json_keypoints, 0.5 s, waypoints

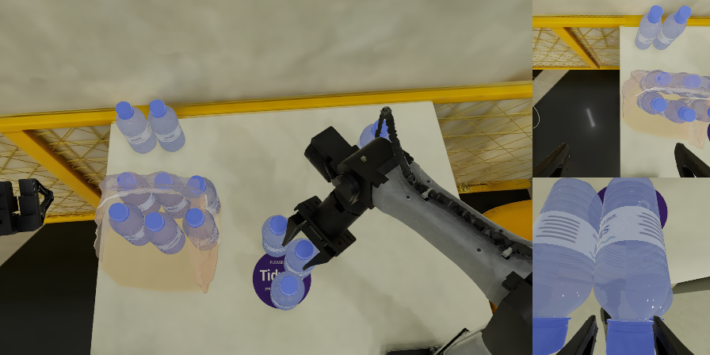R 207 -52 147, -37 54 -76, -82 -58 -2, 51. L 277 353 309, 48 -1 -88, 0 -100 2, 93. Camera 68 14 821, 39 -3 -92, -7 -100 0
{"right": {"points": [250.7, -116.3, 237.7, 235.7, -31.2, 147.3, 177.8, -72.3, 146.1]}, "left": {"points": [219.3, 354.9, 414.3, 277.1, 296.6, 310.0, 277.2, 409.8, 308.2]}}

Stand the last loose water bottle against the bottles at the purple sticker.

{"right": {"points": [250.9, -120.1, 249.7, 235.2, -36.4, 157.8, 176.6, -78.5, 157.8]}, "left": {"points": [219.3, 354.9, 414.4, 277.1, 296.6, 310.2, 277.2, 409.8, 308.4]}}
